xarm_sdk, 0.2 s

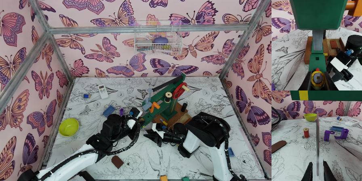R 257 25 67, 22 97 -11, 98 -22 1, 17. L 260 55 205, 60 -73 -34, -77 -63 0, 23. Camera -108 70 880, 64 1 -77, 0 -100 -2
right.set_servo_cartesian([257.3, 25.0, 67.2, 176.4, -83.5, 80.9])
right.set_gripper_position(156)
left.set_servo_cartesian([260.2, 54.7, 204.7, -179.6, -70.3, -51.0])
left.set_gripper_position(213)

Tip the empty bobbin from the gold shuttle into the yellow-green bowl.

right.set_gripper_position(20)
left.set_servo_cartesian([260.6, 56.7, 221.1, -179.2, -74.3, -51.3])
left.set_gripper_position(110)
